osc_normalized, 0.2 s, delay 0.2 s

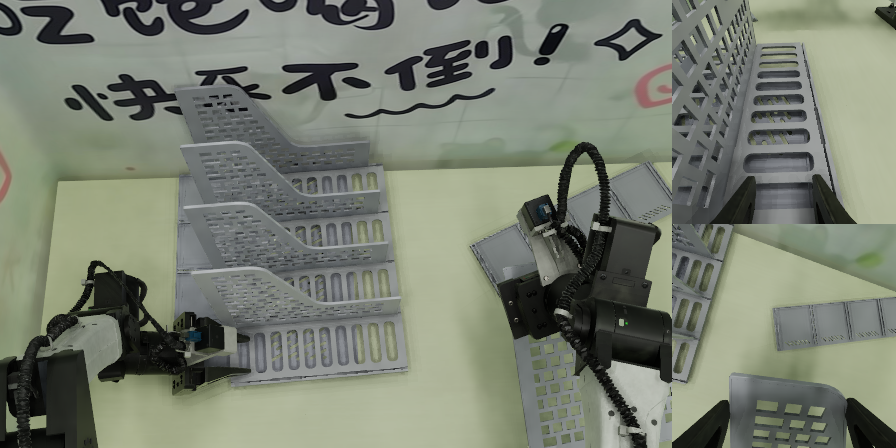R 305 -282 191, 49 5 -87, 28 -95 10, 83. L 268 99 25, 2 -90 -43, -100 -1 -1, 40. Camera 56 -22 1050, 36 -2 -93, -5 -100 0

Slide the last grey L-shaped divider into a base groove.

[-0.069, 0.109, 0.140, 0.022, -0.182, -0.026, -0.48, 0.000, 0.000, 0.000, 0.000, 0.000, 0.000, 0.14]
